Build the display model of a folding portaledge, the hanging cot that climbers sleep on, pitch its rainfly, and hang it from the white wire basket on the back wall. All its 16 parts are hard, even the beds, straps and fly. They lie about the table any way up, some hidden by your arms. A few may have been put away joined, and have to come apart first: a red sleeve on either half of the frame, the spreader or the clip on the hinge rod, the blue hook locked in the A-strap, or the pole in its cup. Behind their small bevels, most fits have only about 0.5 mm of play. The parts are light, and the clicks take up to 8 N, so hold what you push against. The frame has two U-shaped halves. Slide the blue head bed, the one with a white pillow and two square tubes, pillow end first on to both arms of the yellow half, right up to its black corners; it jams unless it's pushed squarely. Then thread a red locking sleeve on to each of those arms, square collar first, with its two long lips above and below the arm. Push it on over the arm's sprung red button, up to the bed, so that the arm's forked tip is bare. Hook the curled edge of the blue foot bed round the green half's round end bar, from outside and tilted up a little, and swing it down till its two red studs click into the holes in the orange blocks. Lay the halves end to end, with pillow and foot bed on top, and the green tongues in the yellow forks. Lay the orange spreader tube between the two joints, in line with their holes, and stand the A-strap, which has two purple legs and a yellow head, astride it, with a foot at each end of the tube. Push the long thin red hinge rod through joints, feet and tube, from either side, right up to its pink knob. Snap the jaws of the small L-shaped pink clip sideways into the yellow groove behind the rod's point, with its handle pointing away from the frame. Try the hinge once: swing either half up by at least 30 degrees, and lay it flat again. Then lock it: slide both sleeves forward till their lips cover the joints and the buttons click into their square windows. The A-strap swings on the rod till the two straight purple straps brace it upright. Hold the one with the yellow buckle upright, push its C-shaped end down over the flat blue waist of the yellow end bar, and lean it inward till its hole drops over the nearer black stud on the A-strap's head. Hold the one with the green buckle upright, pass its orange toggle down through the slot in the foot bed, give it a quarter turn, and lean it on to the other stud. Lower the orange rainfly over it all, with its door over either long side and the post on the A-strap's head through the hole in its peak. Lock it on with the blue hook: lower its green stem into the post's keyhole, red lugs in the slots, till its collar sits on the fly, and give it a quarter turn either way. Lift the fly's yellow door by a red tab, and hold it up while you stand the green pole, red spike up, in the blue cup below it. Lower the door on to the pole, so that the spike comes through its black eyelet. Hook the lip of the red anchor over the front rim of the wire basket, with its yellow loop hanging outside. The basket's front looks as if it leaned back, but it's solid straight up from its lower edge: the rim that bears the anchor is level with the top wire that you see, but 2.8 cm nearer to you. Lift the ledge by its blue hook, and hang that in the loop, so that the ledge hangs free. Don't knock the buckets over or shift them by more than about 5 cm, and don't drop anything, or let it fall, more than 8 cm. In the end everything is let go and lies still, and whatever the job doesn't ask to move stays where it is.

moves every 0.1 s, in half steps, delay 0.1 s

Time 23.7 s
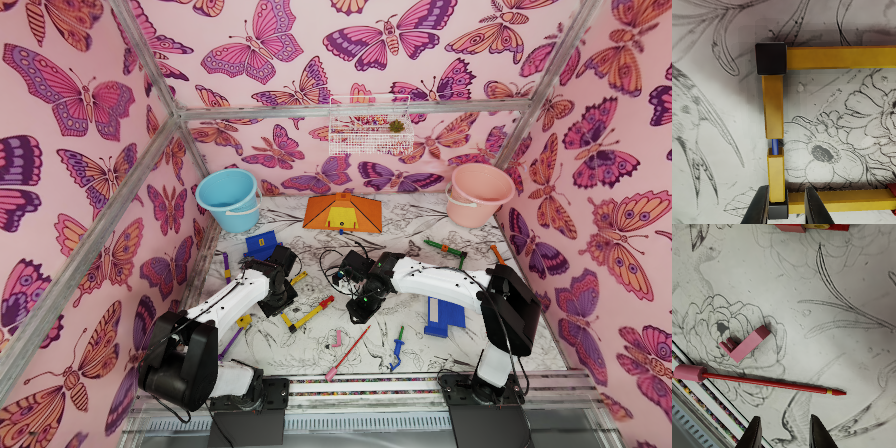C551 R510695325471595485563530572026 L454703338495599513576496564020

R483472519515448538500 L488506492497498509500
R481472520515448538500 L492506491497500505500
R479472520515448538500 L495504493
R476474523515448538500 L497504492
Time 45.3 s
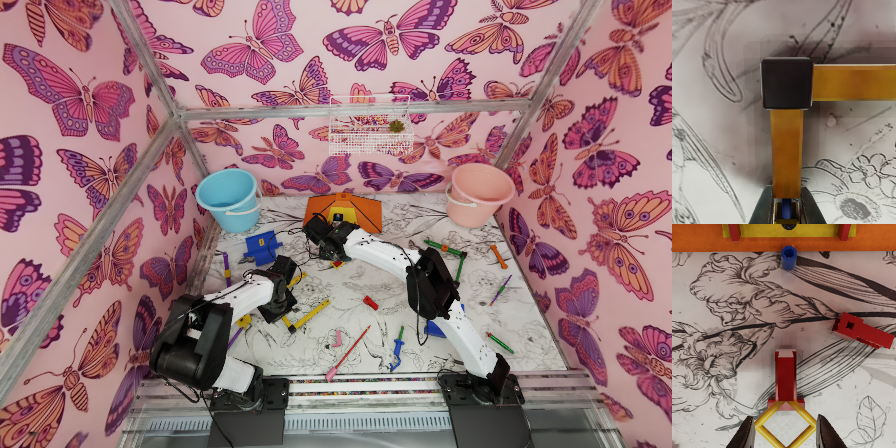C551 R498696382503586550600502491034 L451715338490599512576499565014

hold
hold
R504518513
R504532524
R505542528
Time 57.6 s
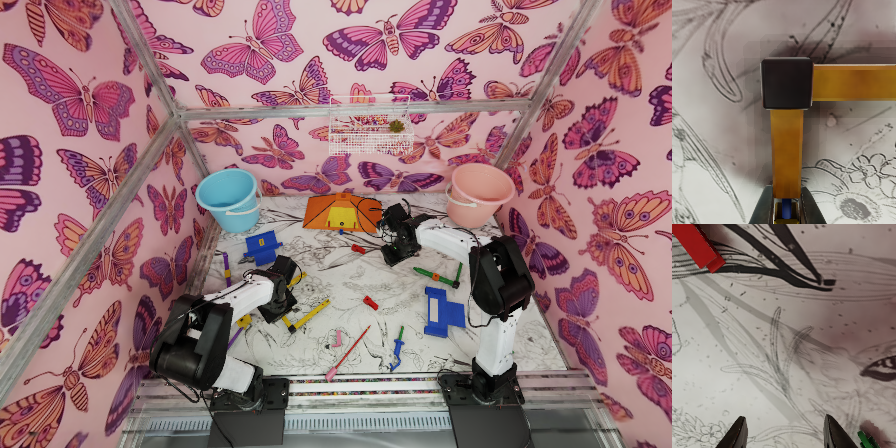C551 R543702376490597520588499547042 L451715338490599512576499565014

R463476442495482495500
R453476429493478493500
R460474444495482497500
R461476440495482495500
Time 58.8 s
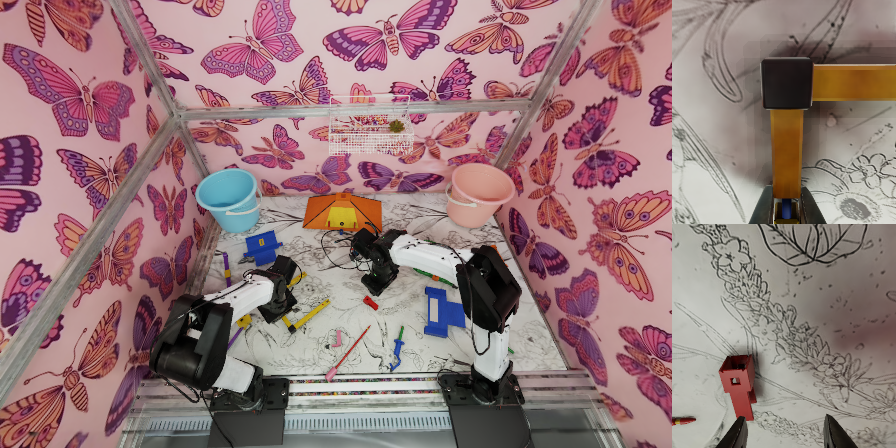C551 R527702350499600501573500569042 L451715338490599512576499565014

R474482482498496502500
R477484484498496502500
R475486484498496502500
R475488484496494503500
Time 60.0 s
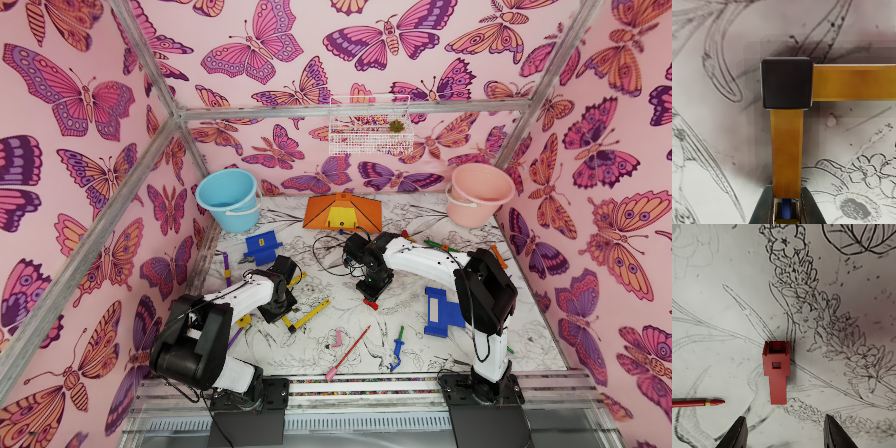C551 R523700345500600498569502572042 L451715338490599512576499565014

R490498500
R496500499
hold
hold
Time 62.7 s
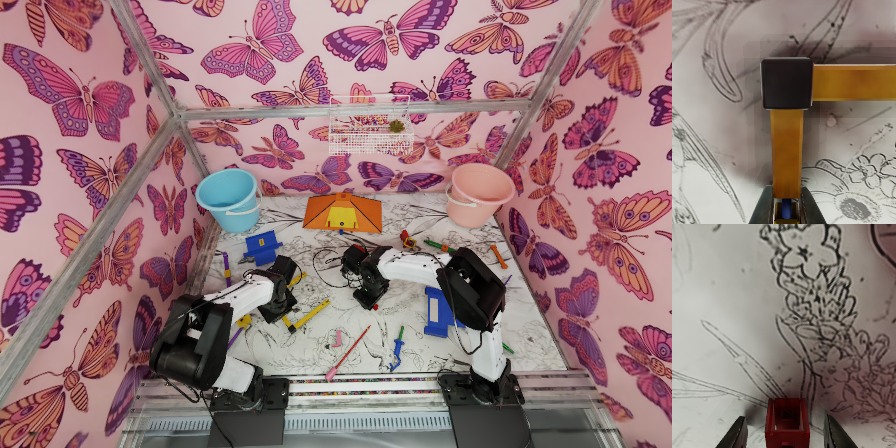C551 R521714345498600499569502572042 L451715338490599512576499565014

hold
R500500500500500500473
R500500500500500500473
R500500500500500500485
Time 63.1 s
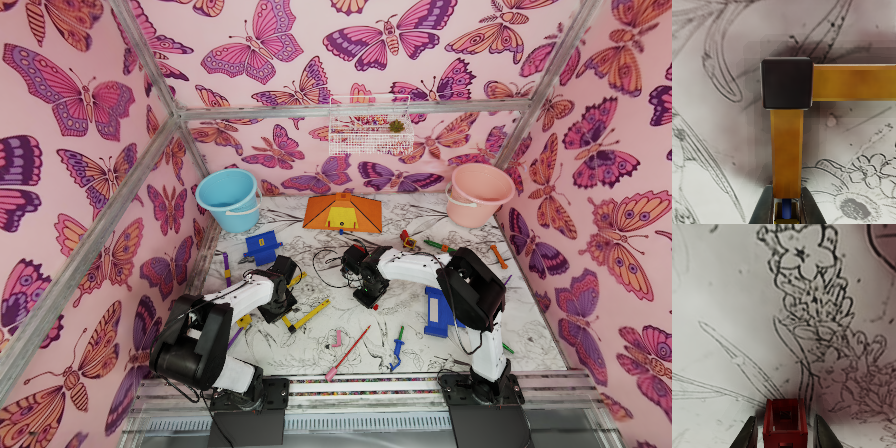C551 R521714345498600499569502572025 L451715338490599512576499565014

hold
hold
hold
R500500500500500500506
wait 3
R502478500
R504456501500498498500
R509442515
R512428534500502500500
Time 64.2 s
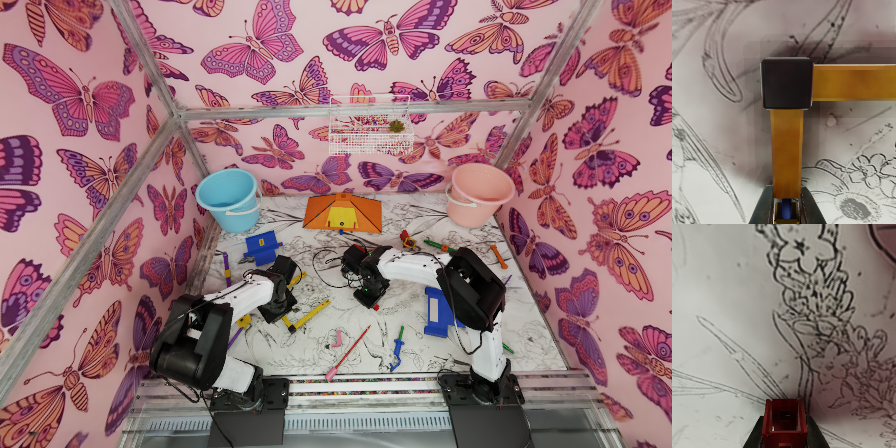C551 R522713345499600498569502572019 L451715338490599512576499565014

R515440560
R526458579500504502500
R530478578
R530496576496500499500
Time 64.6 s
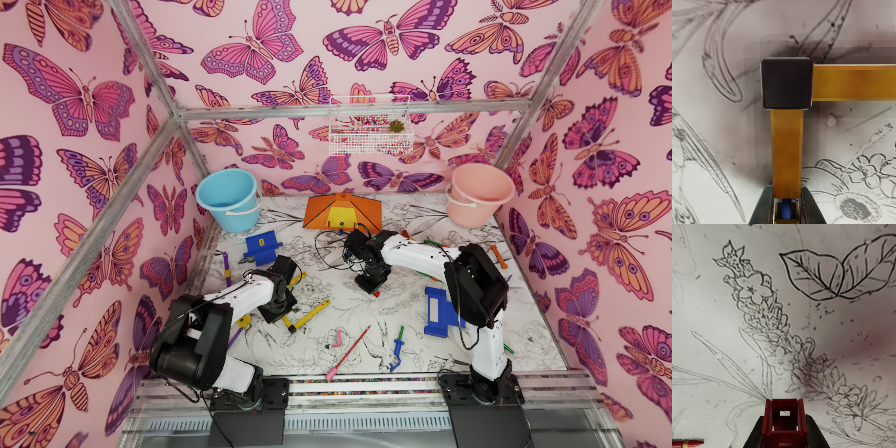C551 R523705354497600501571501570019 L451715338490599512576499565014

R529506574495498497500
R525502573
R526498577498500500500
R526496579
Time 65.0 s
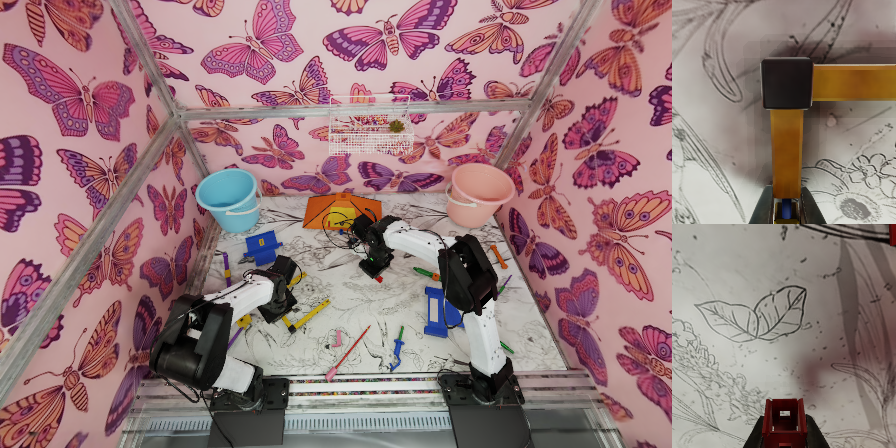C551 R527707367498600500573501569019 L451715338490599512576499565014

R526496575
R528498576496500499500
R529500574
R529500570494500499500
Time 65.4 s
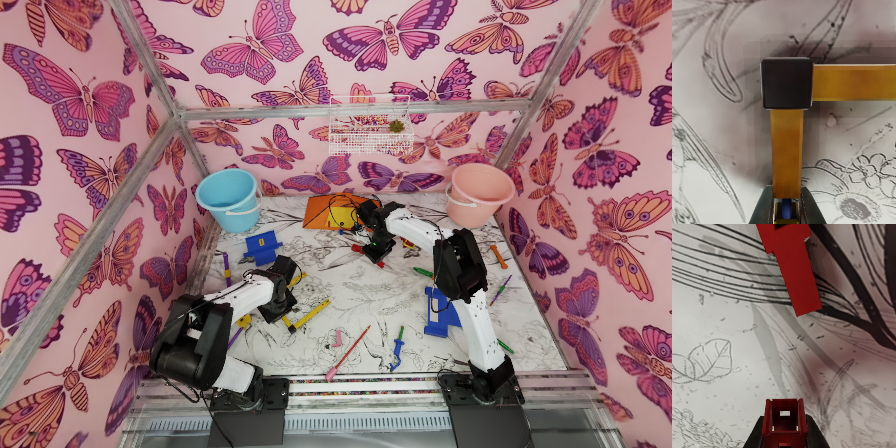C551 R530707382497600502574501567019 L451715338490599512576499565014

R529504562494500499500
R529506548491500497500
R525508536491498497500
R521508525491498497500
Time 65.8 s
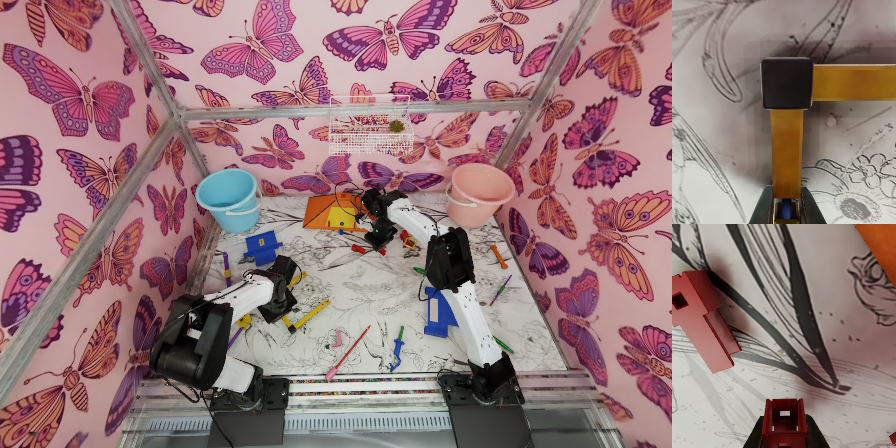C551 R534708394497600503575501566019 L451715338490599512576499565014

R519506513491498497500
R515510503492498499500
R512514498494498499500
R509518494
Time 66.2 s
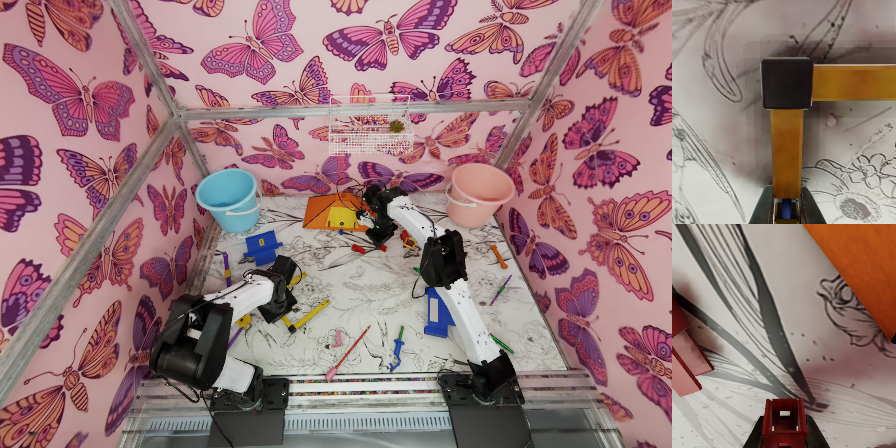C551 R535709398497600502575501566019 L451715338490599512576499565014

R508522497
R506524499
R503522506
R505520503
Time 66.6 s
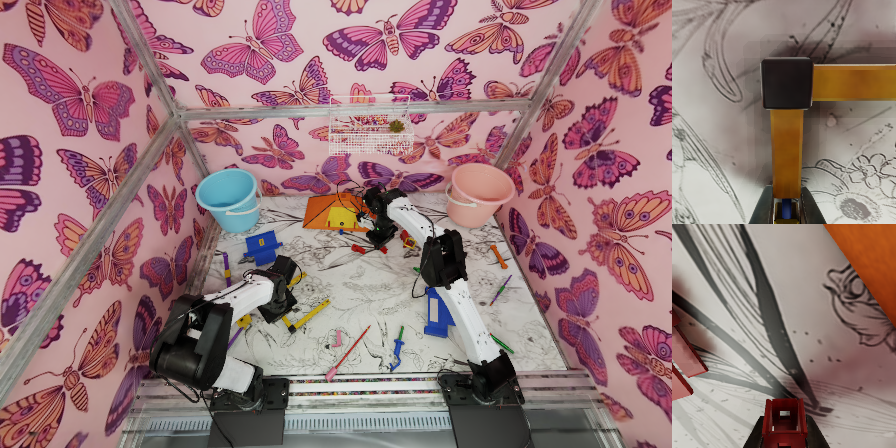C551 R535712397498600500575501566019 L451715338490599512576499565014

R503512506
R505510503
R505506503
R505506503
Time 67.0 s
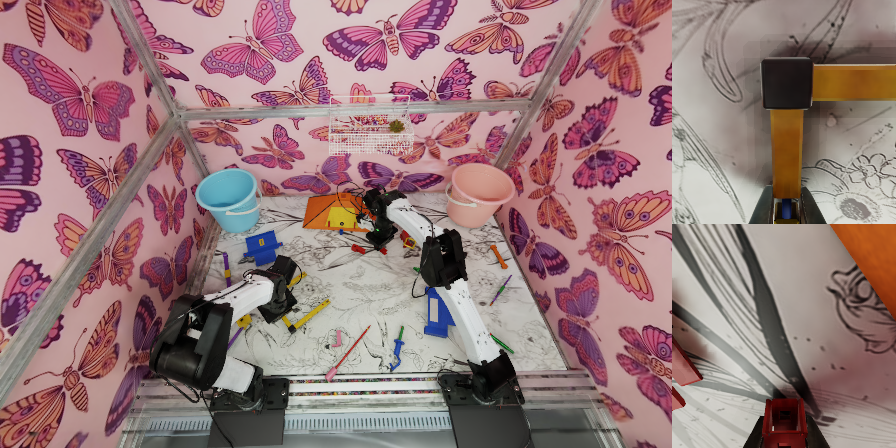C551 R535713397498600500575501566019 L451715338490599512576499565014

R505506503
R505504503
R502504502
hold
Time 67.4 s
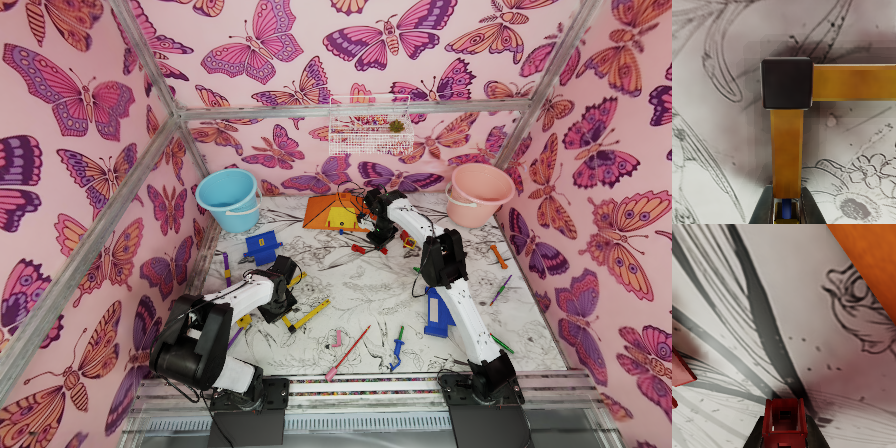C551 R536713397498600500575501566019 L451715338490599512576499565014

hold
hold
hold
R496498501
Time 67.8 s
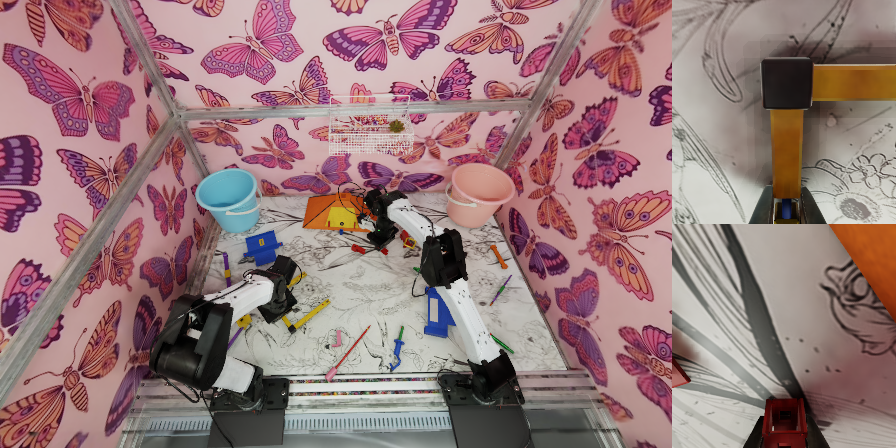C551 R536714397498600499575502566019 L451715338490599512576499565014

R496496501
R496496501
R498496500
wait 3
R498498500500500502515 L500478500
R500498500500500500515 L500456502
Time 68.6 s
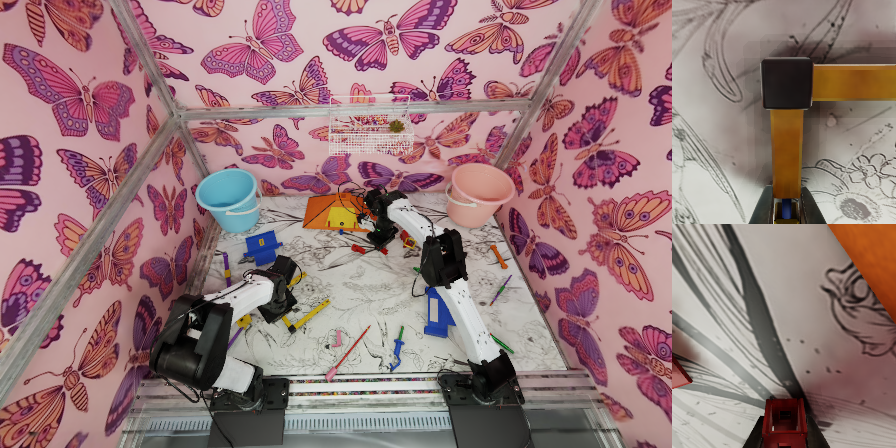C551 R536714397498600499575502566022 L451715338490599512576499565014

R500498500500500500510 L512442508500508500490
L524432522506514497490
R504476489 L544450541508528497490
R508454478 L560470550506538497490
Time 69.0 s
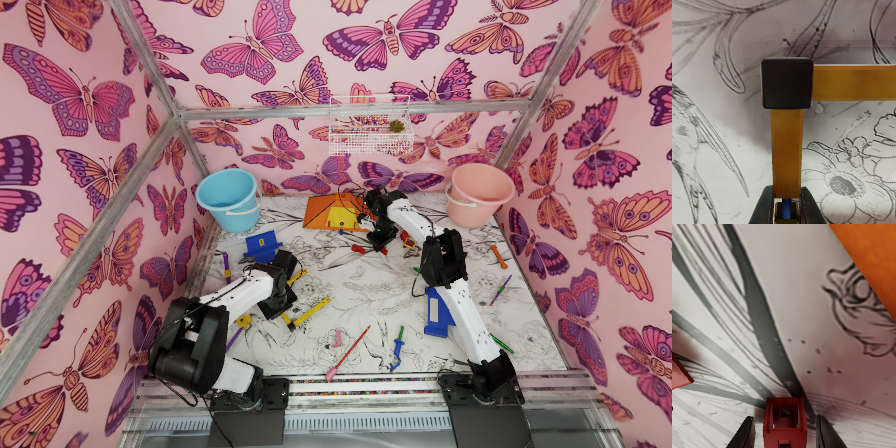C551 R536714397498600499575502566034 L453709339490599511578501563014

R525442459503496506500 L567488555504544497490
R539424446510492510500 L567496555504544497490
R535422459515490514500 L555494547505536495490
R535428478524488520500 L554490551509534492490
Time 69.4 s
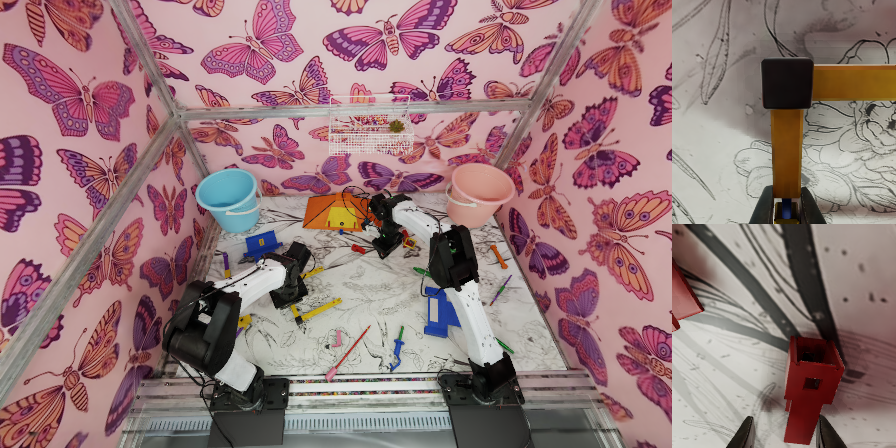C551 R541711387499600493573505568034 L461709344491599511588503547014

R537448477525484524500 L554488553509532492490
R548468453520480523500 L559490557509534492490
R548466453520478523500 L563490556509536492490
R544460460525478526500 L563490556509536492490
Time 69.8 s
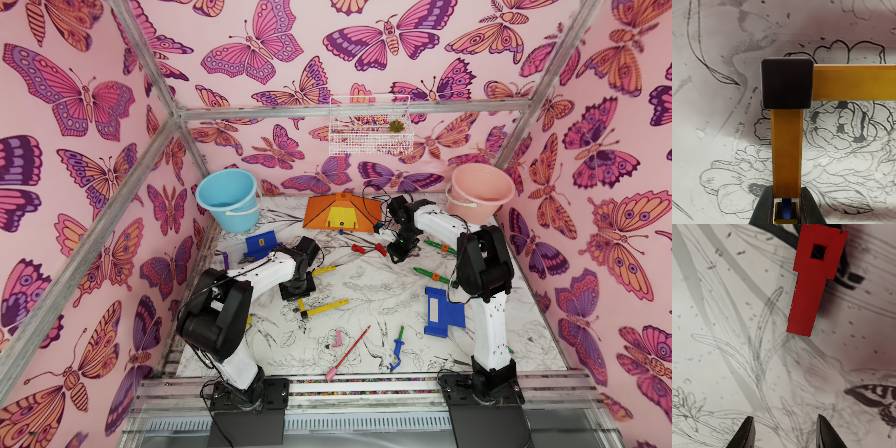C551 R550706379490600498569508572034 L468709350493599512594502533014

R540458462527478526500 L562490554509536492490
R543466456525476526500 L562494554509536492490
R544472451525476526500 L560498552507536493490
R543476448523474524500 L560500550507534493490
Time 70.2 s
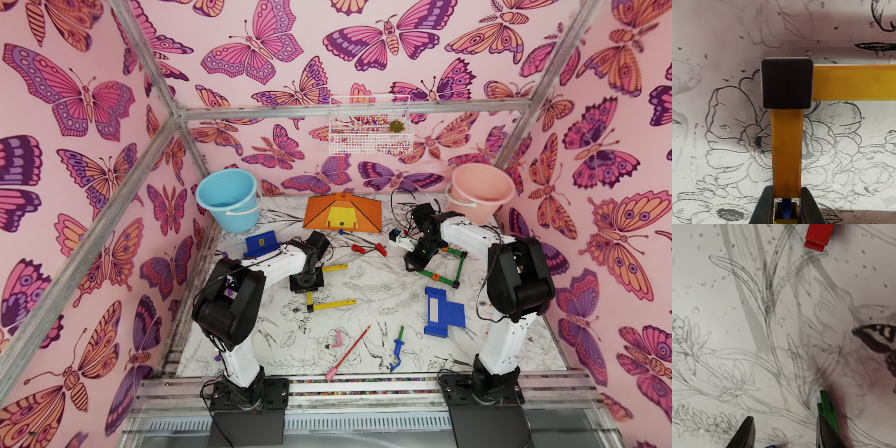C551 R559702369479598505561509578034 L475711356496599513599502517014

R543480446523474524500 L548508540507526493490
R541484444523472524500 L536516528508518490490
R542488442521472525500 L524524520506510491490
R542494440521472525500 L521516517507506493490
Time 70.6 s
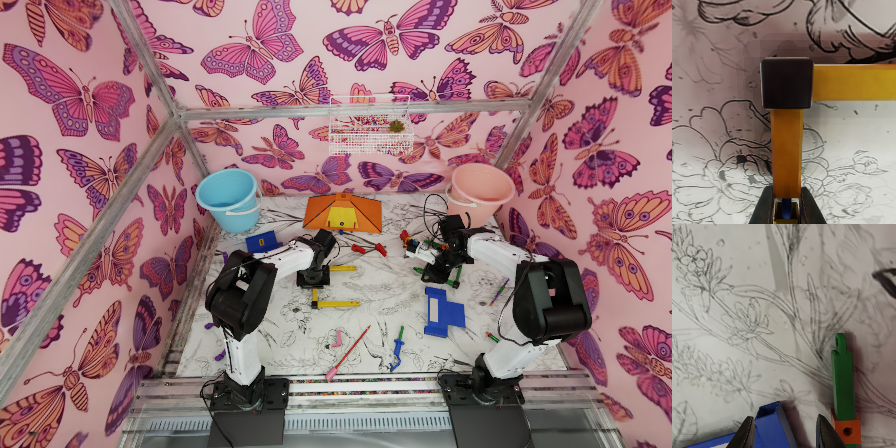C551 R569701359469595509553509584034 L480714359498599513600502506014

R542498438519472525500 L517510513505504493490
R541502432519472525500 L514504510505504493490
R538504430518470523500 L513504506503504495490
R536506429518470523500 L513502506503504495490
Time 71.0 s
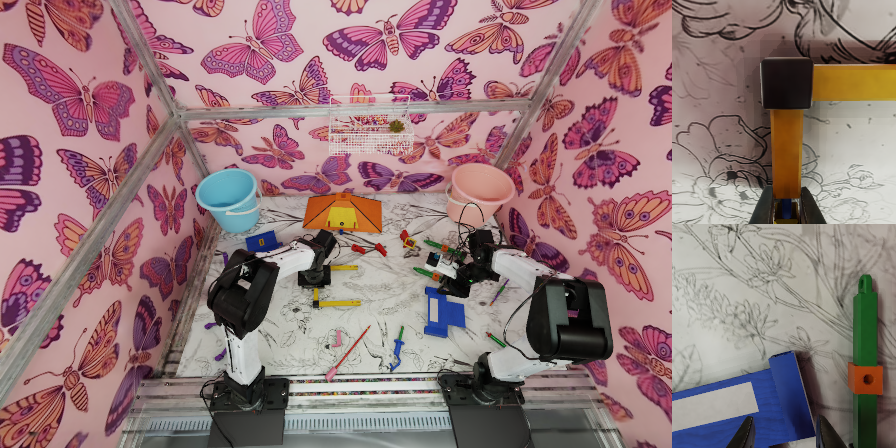C551 R579702350458590512545509589034 L481715360499599515600500505014

R530506430516470523500 L511502504503504495490
R516502442514474520500 L511502504501502496490
R507500446511476518500 L509502503
R503500449509478517500 L506502501
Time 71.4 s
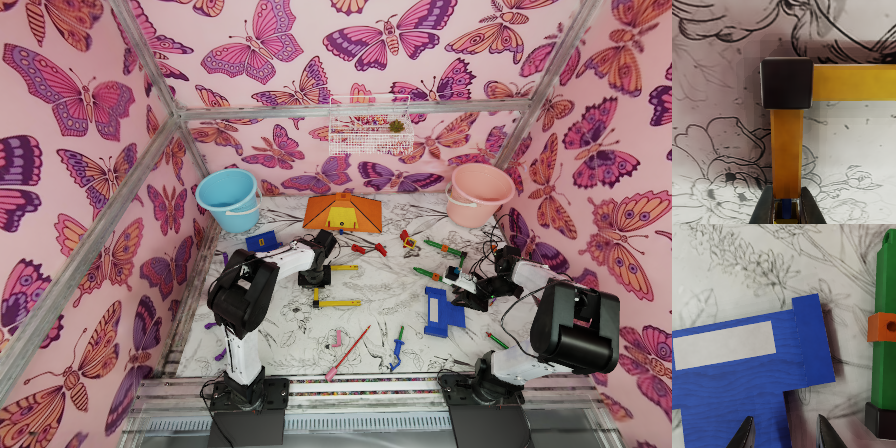C551 R588704342450586515536505593034 L481715361499599515600500504014

R501502447505482515500 L506502501
R501504449501486516500 L506502501
R494504454499486514500 L504502501
R490504457497488515500 L504502501
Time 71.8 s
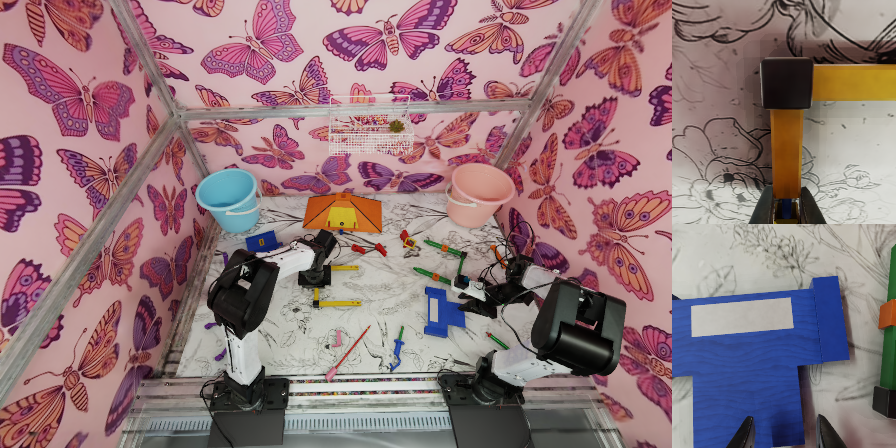C551 R592705338447583516529501596034 L481715361500599515600500503014

R489502459497490515500 L504502501
R489502459497492515500
R489502459497494515500
R487502462495494515500
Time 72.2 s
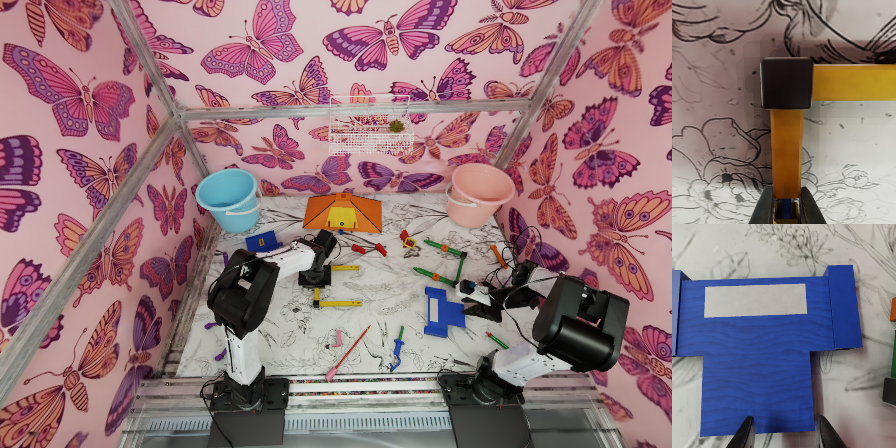C551 R594705335444582515525499597034 L481715361500599515600500503014

R484500466494496513500
R479498471492496512500
R477494476494498511500
R477494476492500512500
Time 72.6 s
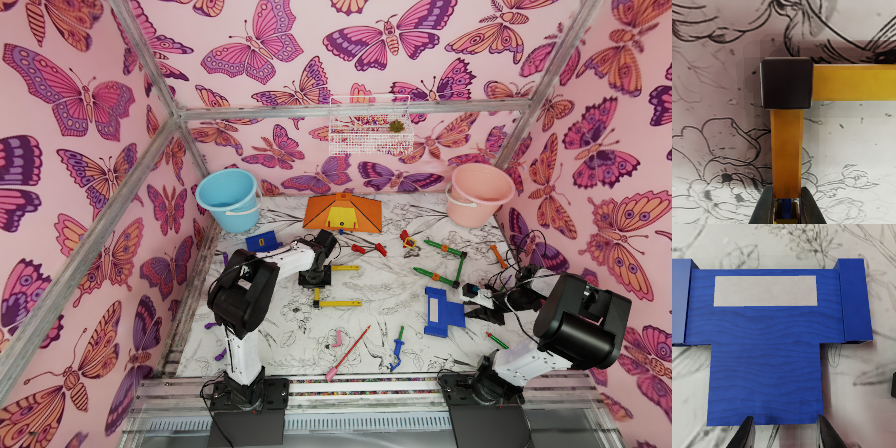C551 R595706334443581514522498597034 L481715361500599515600500503014

R477496476492500512500
R479496475492502512500
R482496479492502510500
R487496486495502505500
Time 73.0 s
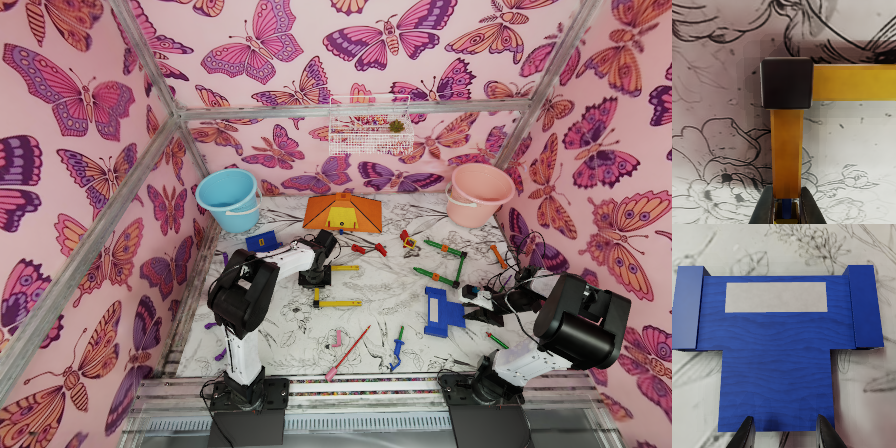C551 R593706332440579513522501598034 L481715361500599515600500503014

R495496495
R498498498
hold
hold
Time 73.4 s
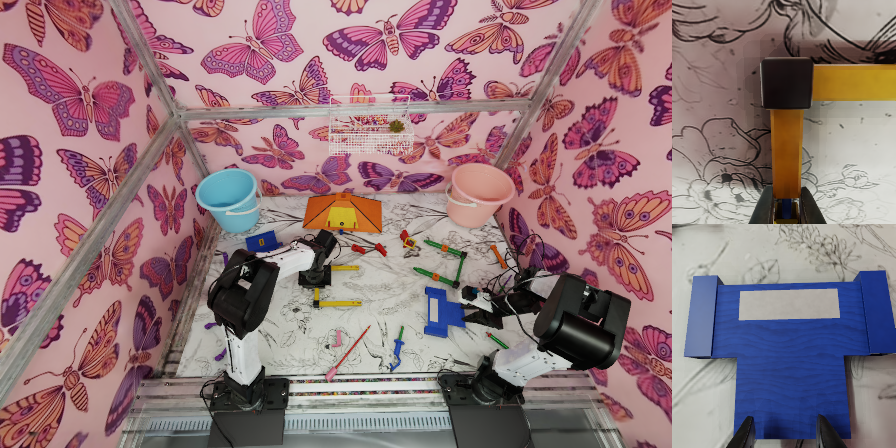C551 R592706330439578511522503597034 L481715361500599515600500503014

hold
hold
hold
hold
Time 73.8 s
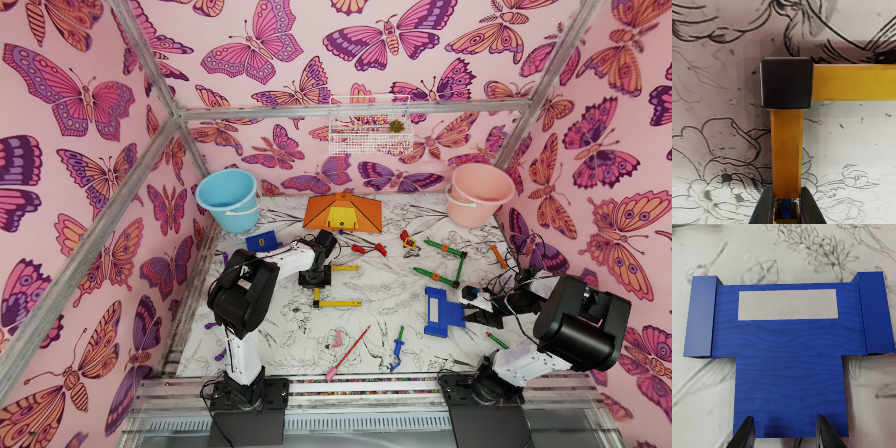C551 R592705330439578512522503597034 L481715361500599515600500503014

R500512502500498498540
R501520504502498498540
R501526506501498496539
R501526508501498496519
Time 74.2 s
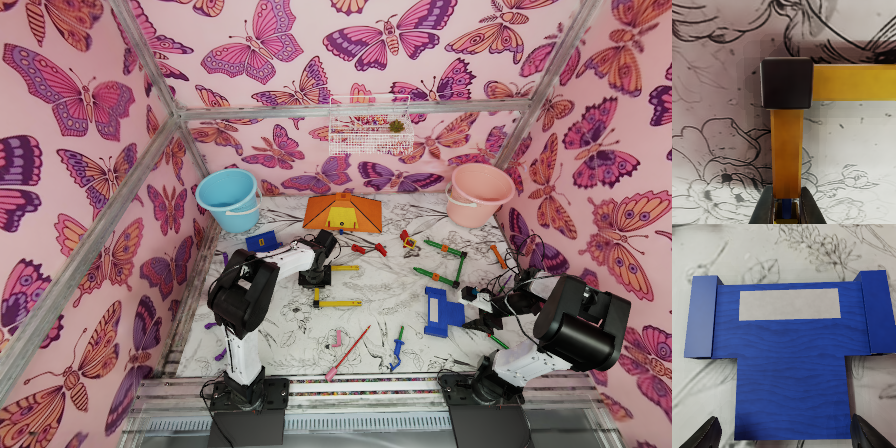C551 R592706330439578512523503597077 L481715361500599515600500503014

R500524510501496496510
R497524509
R496526509
R493526507
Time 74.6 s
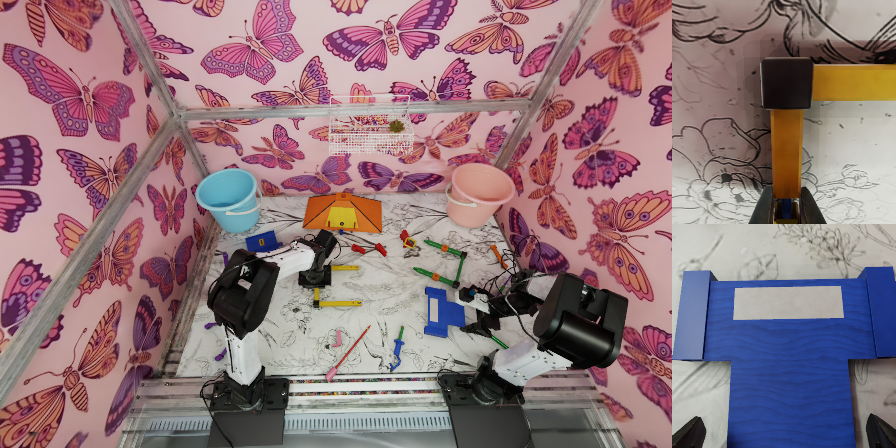C551 R591709331440579512522502598091 L481715361500599515600500503014

R494524509
R497518509
R501514508
R503510508
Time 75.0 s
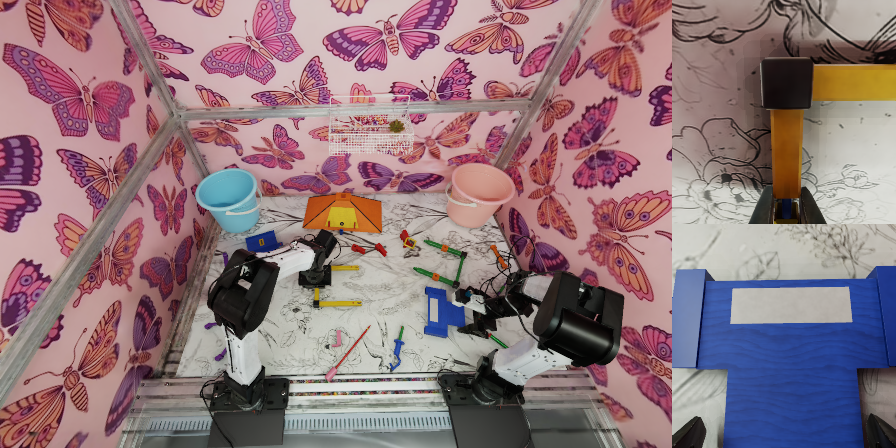C551 R590711331440579511522503598091 L481715361500599515600500503014

R501510506
R501510504
R501510504
R501508504
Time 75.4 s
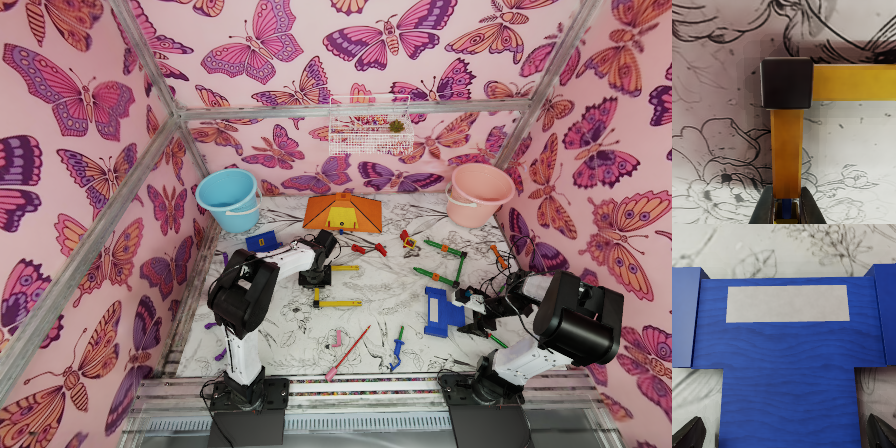C551 R590711331440579512522502598091 L481715361500599516600500503014

R500504502
hold
hold
hold
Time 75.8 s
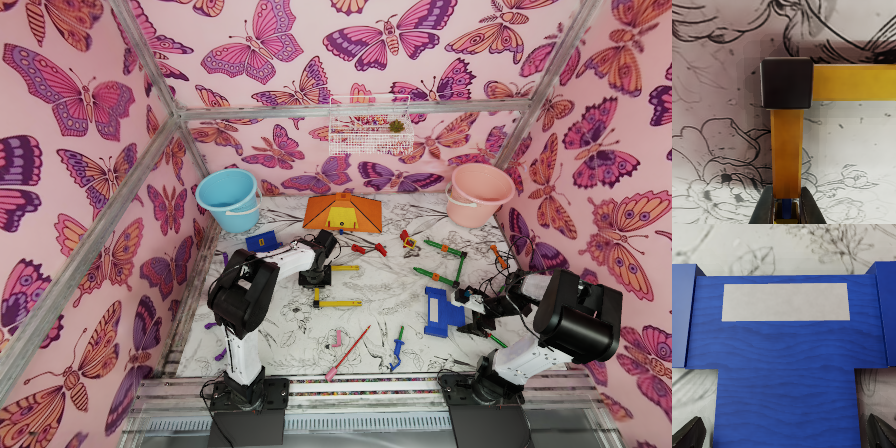C551 R590712332440579512521502598091 L481715361500599516600500503014

hold
R502500500500500500470
R502500500500500500470
R500500500500500500484
R500500500500500500487
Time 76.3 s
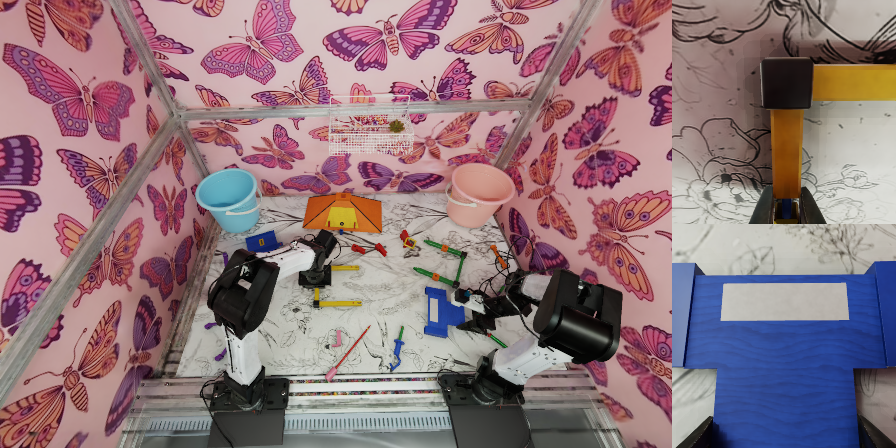C551 R590712332440579512521502598076 L481715361500599516600500503014

R500500500500500500487
R500500500500500500487
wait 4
R502478500
R504456501
R491438508
R478426516500498500490
R452436525498494500490
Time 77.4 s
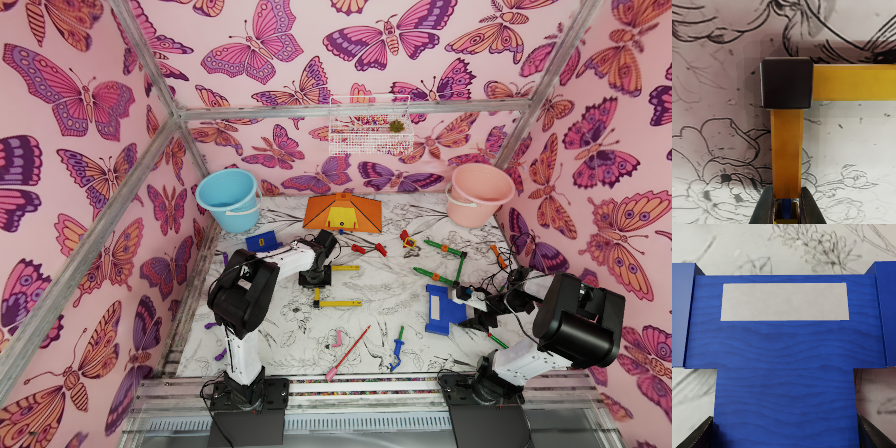C551 R590707333441580512521501598076 L482715361500599516600500503014

R432450530494494503490
R427460535495496505490
R427464544497498505490
R429466555503500506490
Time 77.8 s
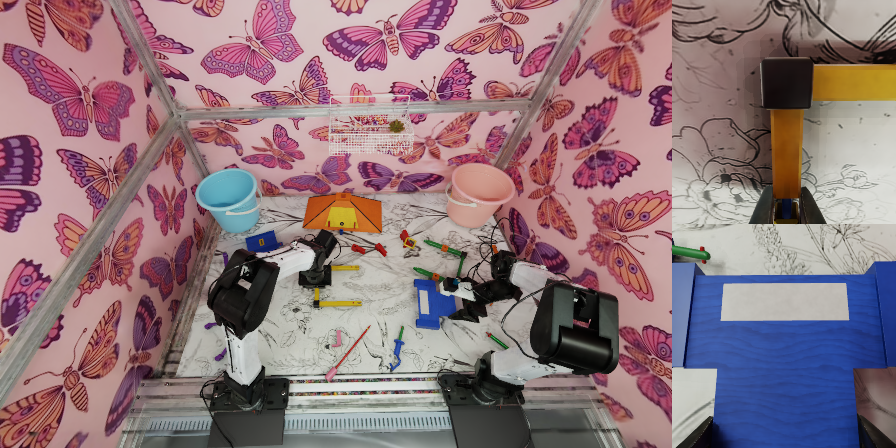C551 R579702336441581504512503599076 L482715361500599516600500503014

R430468563505500505490
R428480566505500505490
R427490568505500505490
R429496568505500505490
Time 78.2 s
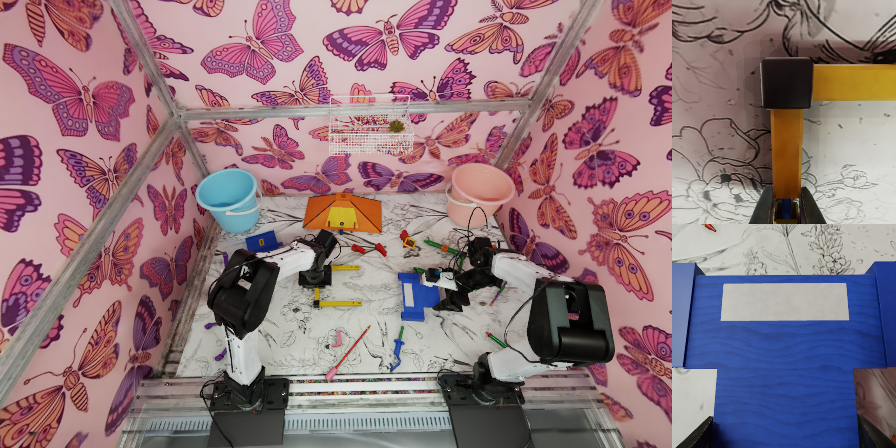C551 R568699342441581501507504600076 L482715361500599516600500503014

R429502570507500505490
R428508574509500506490
R429512572509498506490
R433514567509498506490
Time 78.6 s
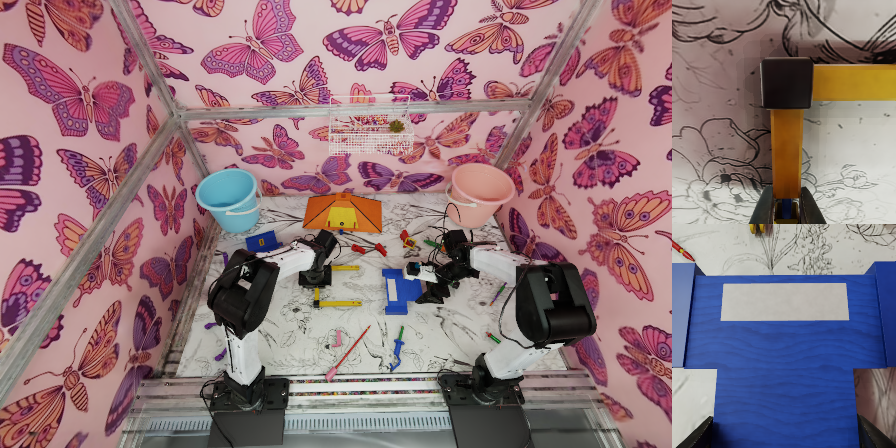C551 R556703349441581497503506600076 L482715361500599516600500503014

R442510563511498506490
R449506556511500506490
R458504550511500504490
R465500545511500504490
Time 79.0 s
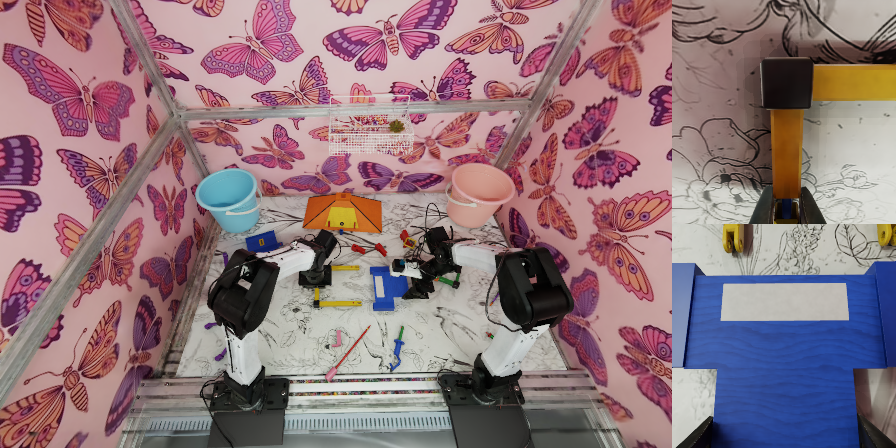C551 R548707354441580495500506600076 L482715361500599516600500503014

R474502537511500504490
R479502532511502504490
R483504527511502504490
R484506525509502503490
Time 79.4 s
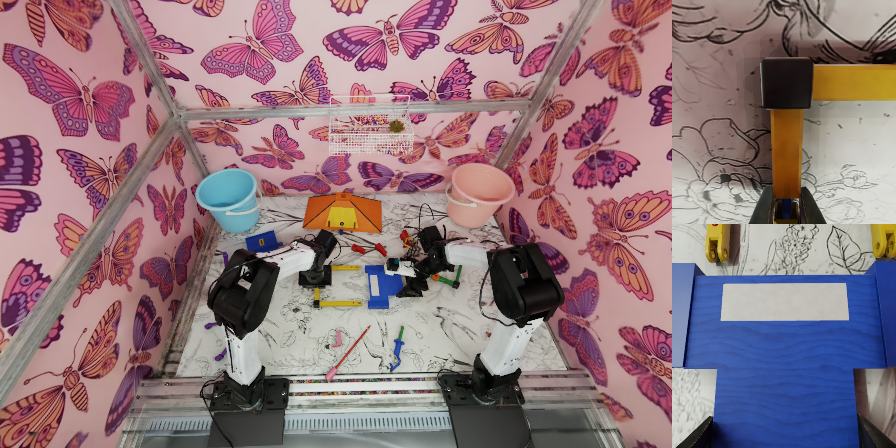C551 R545709357440580495500505600076 L482715361500599516600500503014

R485510521509502503490
R487512517507502503490
R489510516507500503490
R492506514506500501490
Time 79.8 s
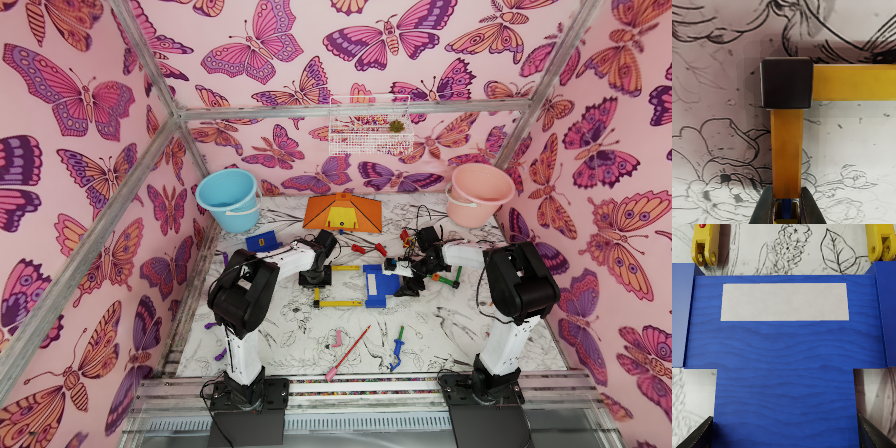C551 R543711358440580497500504600076 L482715361500599516600500503014

R494502513
R494498513506500501490
R496498513506500501490
R496498513506502501490
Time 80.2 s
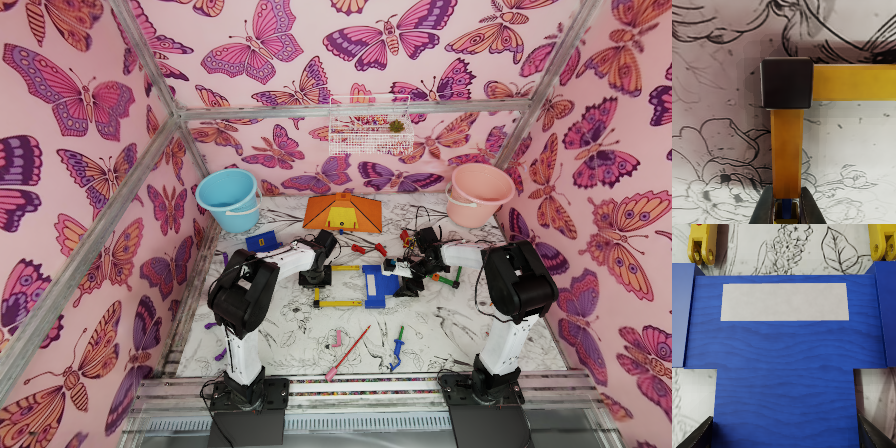C551 R543711358440580497500504600076 L482715361500599516600500503014

R496500511
R497500509
hold
hold
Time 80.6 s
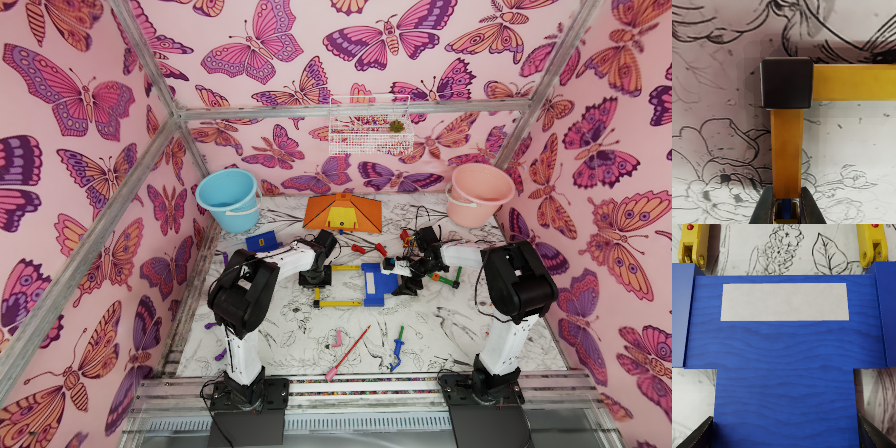C551 R542711359439579499500502600076 L482715361500599516600500503014

hold
hold
R501502496
R501502496
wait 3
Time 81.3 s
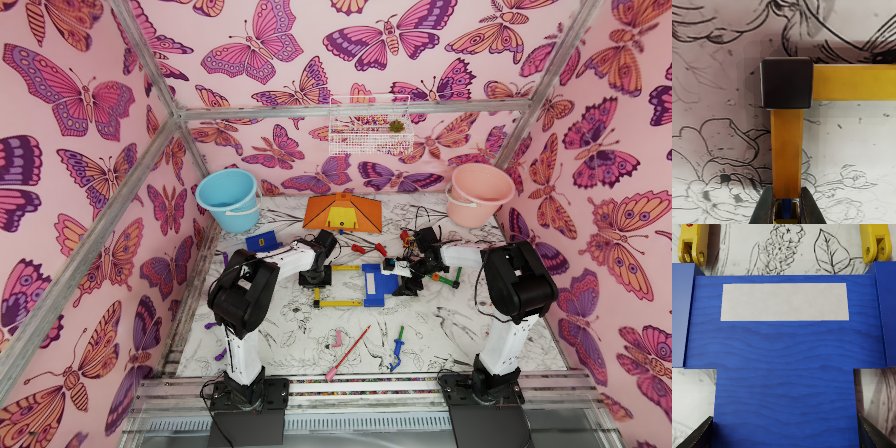C551 R543711359440580499501502600076 L482715361500599516600499503014

hold
L496502503502498498490
L492504503
L492504503
L492504503
L492504503
L492504503
L492504501
L494504501
L494504501
L492504501
R496500501 L492504503
R492502501 L492504503
R492502501 L492504503
R494502501 L492504501
R498504502 L494504501
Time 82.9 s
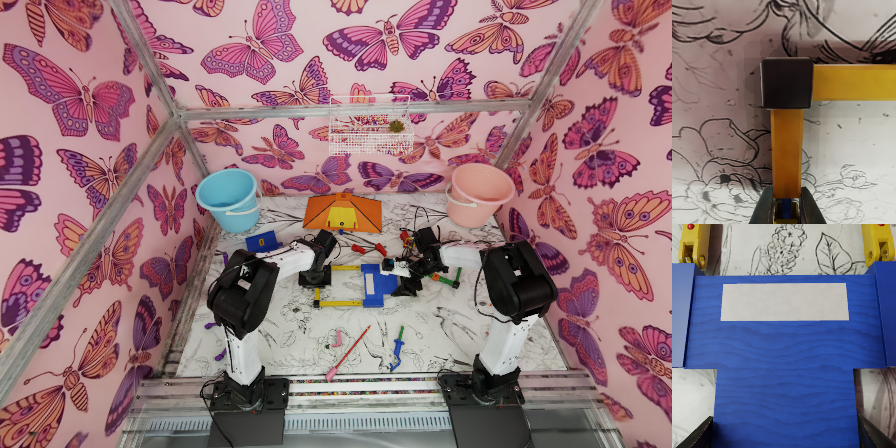C551 R542711359439580498500502600076 L482715361501599516600499503014

R500504502 L494504501
L492504501
L492504503
L492504503
L492504503
L492504503
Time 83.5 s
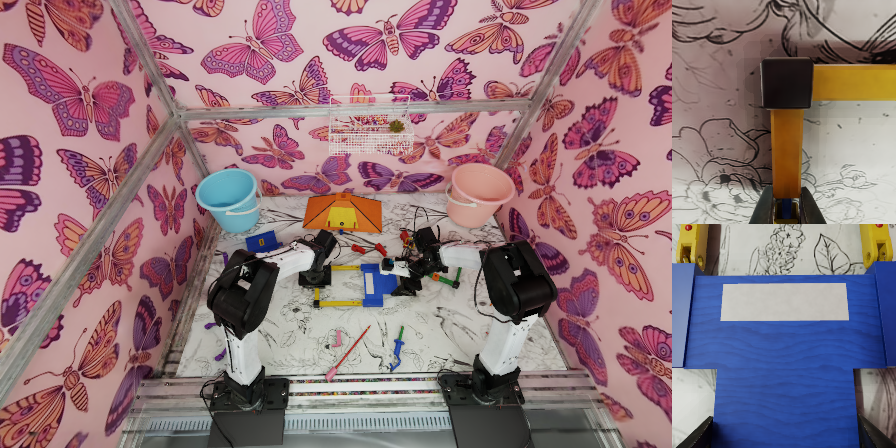C551 R541712359439580499500502600076 L482715361501599516600499503014

L494504501
L494504501
L494504501
R498500500 L492504503
R494500501500498500490 L492504503
R492500501 L492504503
R490498502 L492504501
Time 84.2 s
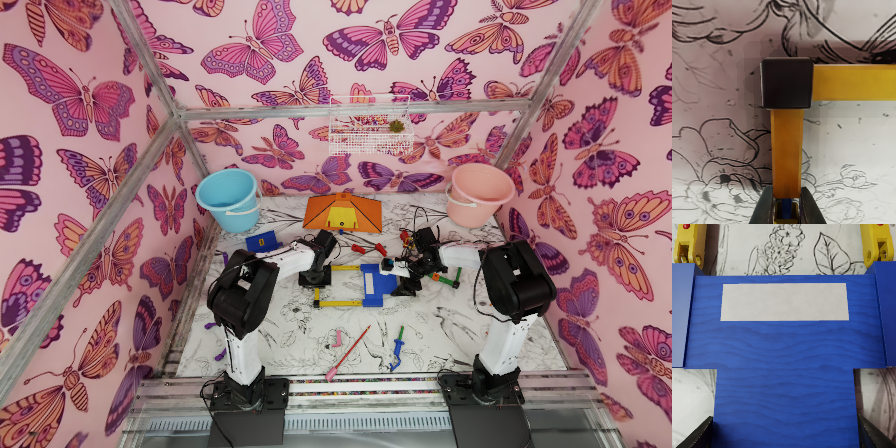C551 R541712359439580499500502600076 L482715361501599516600499503014

R492498503 L492504503
R495498505 L494504503
R497498505 L494504501
R497498505 L494504501
